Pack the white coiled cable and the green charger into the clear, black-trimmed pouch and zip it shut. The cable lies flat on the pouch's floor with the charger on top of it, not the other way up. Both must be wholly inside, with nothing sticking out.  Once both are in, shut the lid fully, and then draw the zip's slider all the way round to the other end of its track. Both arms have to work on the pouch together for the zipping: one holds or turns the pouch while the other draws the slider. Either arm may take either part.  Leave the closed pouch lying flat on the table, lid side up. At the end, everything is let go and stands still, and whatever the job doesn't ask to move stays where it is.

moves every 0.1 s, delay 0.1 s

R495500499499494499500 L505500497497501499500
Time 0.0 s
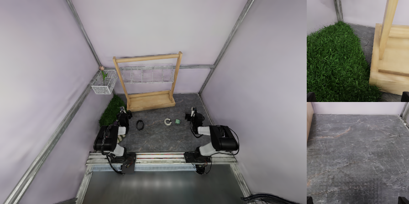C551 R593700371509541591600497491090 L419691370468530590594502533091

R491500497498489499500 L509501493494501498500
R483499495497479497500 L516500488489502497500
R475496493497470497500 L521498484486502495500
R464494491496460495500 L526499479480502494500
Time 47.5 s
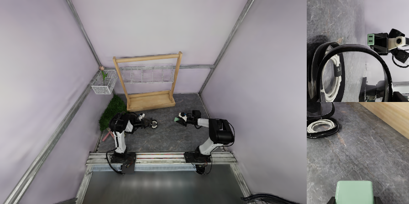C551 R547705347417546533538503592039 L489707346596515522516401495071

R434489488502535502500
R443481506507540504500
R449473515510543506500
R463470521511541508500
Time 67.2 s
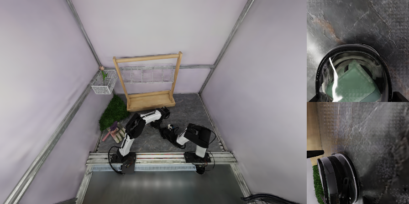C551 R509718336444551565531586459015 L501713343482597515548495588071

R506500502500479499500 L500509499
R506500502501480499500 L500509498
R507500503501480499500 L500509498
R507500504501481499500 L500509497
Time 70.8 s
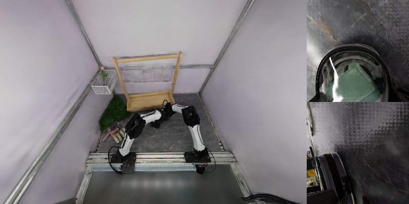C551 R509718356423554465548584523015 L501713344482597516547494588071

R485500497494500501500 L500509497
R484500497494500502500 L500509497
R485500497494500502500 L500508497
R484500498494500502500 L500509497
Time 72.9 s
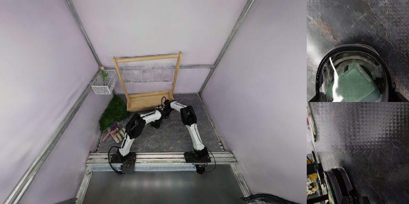C551 R506715363424554464549584523015 L501713344482597516547494588071

R498497494495500503500 L500509497
R498497494495500503500 L500509497
R498497494495500503500 L500509497
R498497494495500503500 L500509497
R498497494495500503500 L500509497
R498497495495501503500 L500509497
R498496496496501503500 L500509497
R498496497497501503500 L500509497
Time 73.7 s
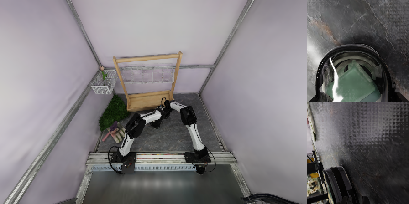C551 R507716362424553463549584521015 L501713344482597516547494588071

R498496497497501503500 L500509497
R498496497497501502500 L500509497
R498497497497501502500 L500509497
R499497497497501502500 L500509497
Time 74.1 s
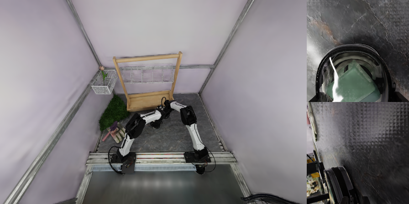C551 R506715362424553463549585521015 L501713344482597516547494588071

R499497498497501502500 L500509497
R499497497497501502500 L500509497
R506493498497501502500 L500509497
R513489499497500502500 L500509497
R517489495497500502500 L500508497
R519490493498501503500 L500509497
R519491488 L500508497
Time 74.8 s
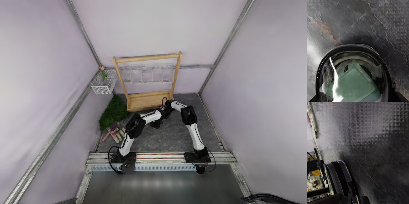C551 R511716361424552461549585519015 L501713344482597516547494588071

R518488483 L500509497
R515480485503500504500 L500509497
R514480485505499503500 L500509497
R512481486506503503500 L500509497
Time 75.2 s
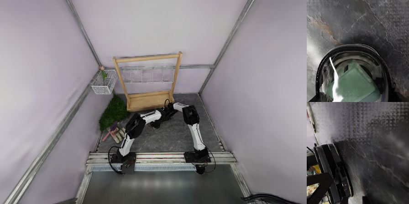C551 R517717354424550459549586514015 L501713344482597516547494588071

R511483487506507503500 L500508497
R506484494506507503500 L500509497
R500484505507506503500 L500508497
R497486511506504503500 L500509497
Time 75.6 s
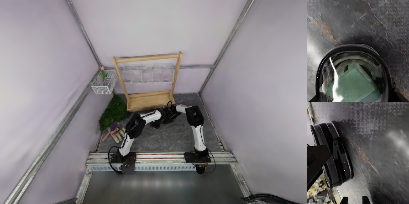C551 R520716349422551463550586514015 L501713344482597516547494588071

R497488507504503503500 L500508497
R498487504503502502500 L500509497
R499487503502502502500 L500509497
R499486502502502502500 L500508497
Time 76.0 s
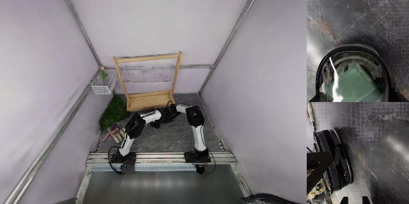C551 R520716351422551465549586515015 L501713344482597516547494588071

R499486502502502502500 L500509497
R499486502502501502500 L500509497
R499486502502501502500 L500508497
R499486502502501502500 L500509497
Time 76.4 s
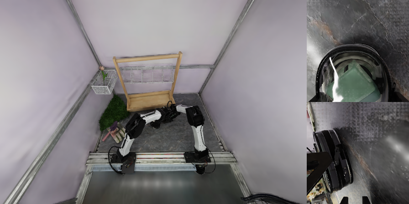C551 R520716351422551465550586515015 L501713344482597516547494588071

R499486502502501502500 L500509497
R499486502502501502500 L500509497
R499486502502501502500 L500509497
R499487502502501502500 L500509497
R499489501 L500508497
R500494500 L500509497
L500509497
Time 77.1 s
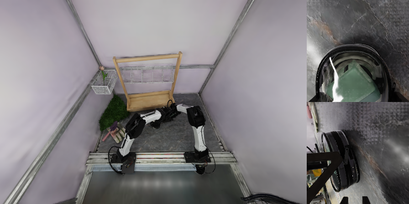C551 R519713351421552466549586518015 L501713344482597516547494588071

L500509497
L500509497
L502503500500500498500
L503497503502500498500
L503497503502500498516
L503497503502500498516
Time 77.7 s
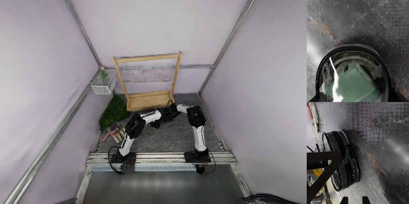C551 R520713351421551466548586516015 L501713344482597516547494588076

L504497503502500498511
L504497503502500498500
L504497503502500498500
L504497503502500498500
L504495503499500498500
L503493503496500498500
L502493502496500499500
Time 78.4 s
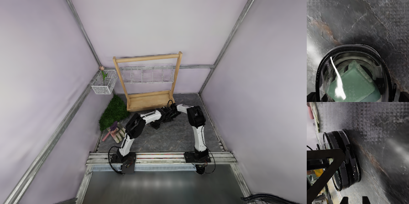C551 R519712351421551466548586516015 L501713344482597515547495588086

L501493501496500499500
L499494499
L500495499
L501495501
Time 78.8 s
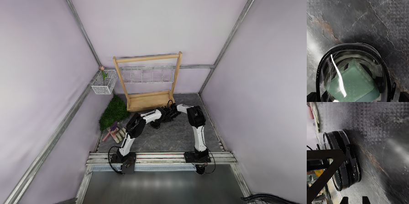C551 R519712351421551466548586516015 L501713344482598513547497588086

L501495502
L501495502
L501495503
L501495503
L501495503
L501495503
L502495502
L501496502
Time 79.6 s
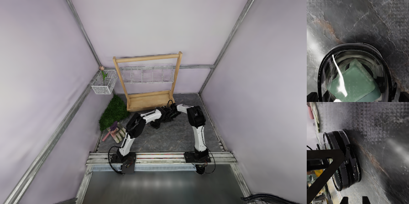C551 R519712351421551466548586516015 L501712344482598512546497589086

L501497501
hold
hold
hold
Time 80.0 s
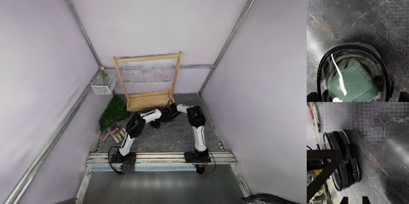C551 R519712351421551466548586516015 L501712344483598512547498588086

hold
hold
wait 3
L499500499500500501495
L498500498499500501495
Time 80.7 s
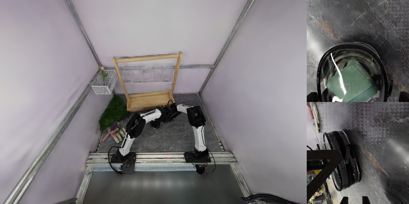C551 R519712351421551466548586516015 L501711344483598512547498588085

L498500498499500501488
L499500499500500501488
L500500500500500501488
L500501500500500500492
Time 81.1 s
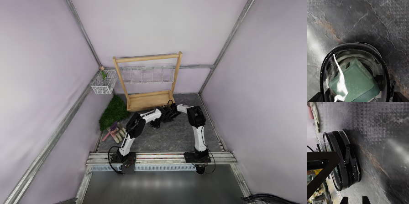C551 R519712351421551466548586516015 L501711344482598511547499588072

L500501500500500500494
L500501500500500500494
L500501500501500500504
hold
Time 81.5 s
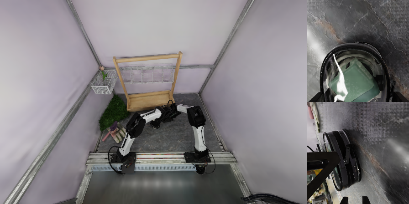C551 R519712351421551466548586516015 L501711344482598511547499588071

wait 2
R494505501500497500500 L500505500500500501500
R487509501500493500500 L500509500499500501500
R485513499500493500500 L500509500
R485521493499494499500 L500509500
R488524485496496498500 L500509500
R489523486497498499500 L500509500
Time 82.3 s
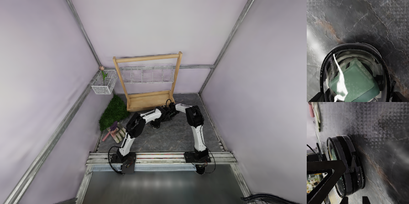C551 R516712351422551464546586521015 L501711344482598511547499588071

R491521490497499499500 L500509500
R492518493 L500509500
R492514500 L500508500
R491513502 L500508500
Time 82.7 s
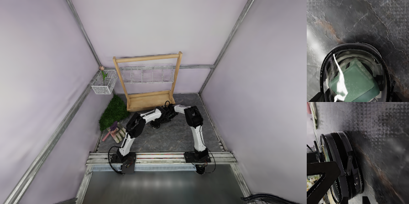C551 R514715349422551463546586521015 L501711344482598511547499588071

R491512505 L500508500
R489512507 L500508500
R488512507 L500508500
R488512505497500499500 L500508500
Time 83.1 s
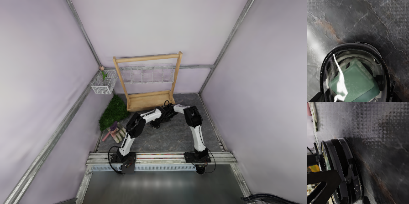C551 R512715352422551464546586522015 L501711344482598511547499588071

R488512504496500499500 L500508500
R488512504496500499500 L500508500
R488512505496500499500 L500508500
R488512504496500499500 L500508500
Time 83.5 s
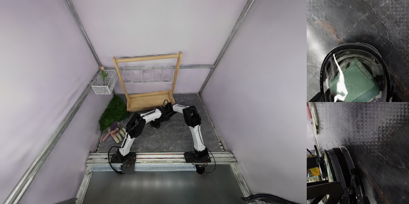C551 R510715354422551464546586521015 L501711344482598511547499588071

R487512503496499499500 L500508500
R487512502496499499500 L500508500
R486513502496499499500 L500508500
R487513501495500499500 L500508500
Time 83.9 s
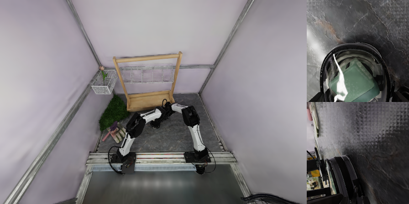C551 R507715356422551464546586522015 L501711344482598511547499588071

R486513501495500499500 L500508500
R486513501496500499500 L500508500
R489512502496500499500 L500508500
R494511503497500499500 L500508500
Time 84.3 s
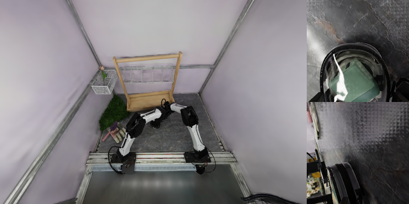C551 R504715357422551463547586521015 L501711344482598511547499588071

R500509507497500499500 L500508500
R504508508496500499500 L500508500
R507505511496499499500 L500508500
R510504511496499499500 L500508500
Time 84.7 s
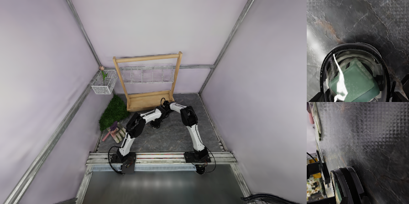C551 R504713360422551463547586521015 L501711344482598511547499588071

R508506507496499499500 L500508500
R506510500496499499500 L500508500
R502514496496499499500 L500508500
R500515496497499499500 L500508500
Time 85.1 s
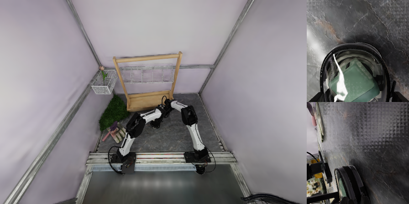C551 R506711363422551464547586521015 L501711344482598511547499588071

R500515497497499499500 L500508500
R500515497497499499500 L500508500
R500515497497499499500 L500508500
R499515497497499499500 L500508500
R499515497497499499500 L500508500
R500513498 L500508500
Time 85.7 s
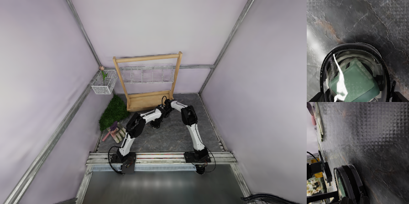C551 R506712362422551463547586520015 L501711344482598511547499588071

R499510499 L500508500
R499509499 L500508500
R499509499 L500508500
R499509499 L500508500
R499509499 L500508500
R499509499 L500508500
R499508500 L500508500
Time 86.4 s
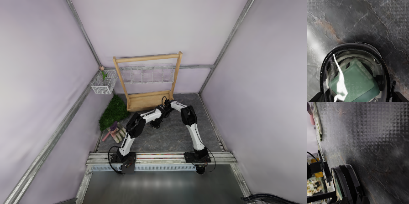C551 R507714362423551462547586519015 L501711344482598511547499588071

R499504500 L500508500
L500508500
R499498501 L500508500
R499498501 L500508500
